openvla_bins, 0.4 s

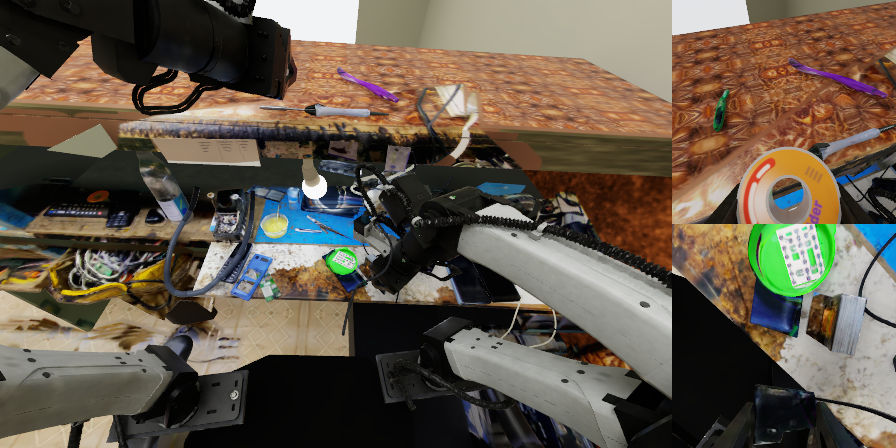R 97 110 524, -24 51 82, 72 -47 51, 40. L -86 -206 336, 27 -35 90, 94 29 -17, 54. Camera 553, 5 -66 -75

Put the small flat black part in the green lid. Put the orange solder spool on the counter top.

92 110 167 134 138 142 66 131 94 186 92 134 153 95
